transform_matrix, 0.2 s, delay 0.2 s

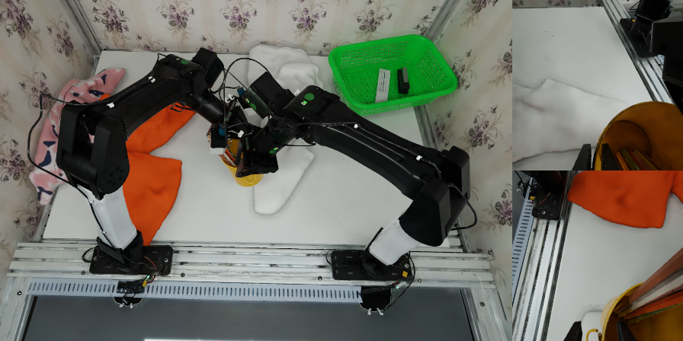R 178 32 210, -13 56 -82, 99 15 -5, 26. L 273 15 194, -29 -77 -56, -96 26 13, 6. Camera -150 -3 839, 45 0 -89, 2 -100 1
right matrix: -0.089 0.988 -0.126 0.178 0.815 0.145 0.561 0.032 0.573 -0.052 -0.818 0.210; gripper: 0.026
left matrix: -0.050 -0.956 -0.288 0.273 -0.576 0.263 -0.774 0.015 0.816 0.127 -0.564 0.194; gripper: 0.006

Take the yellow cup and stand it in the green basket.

right matrix: -0.066 0.991 -0.115 0.181 0.834 0.118 0.539 0.033 0.548 -0.060 -0.835 0.195; gripper: 0.020
left gripper: 0.000
